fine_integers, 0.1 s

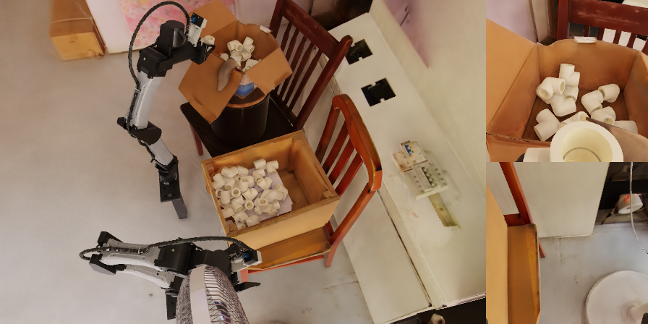R 269 -280 308, 85 -3 -53, -4 -100 0, 93. L 236 444 514, 69 62 -38, 67 -74 0, 48. Camera 194 -527 1348, 9 50 -86, 99 -17 0
26918,-27981,30802,27321,-487,15075,9320,23568,44405,51405,-21673,-8321,-14571,4760

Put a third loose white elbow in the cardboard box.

26921,-27980,30817,27316,-484,15083,9320,23610,44747,51800,-21449,-8339,-14734,4278
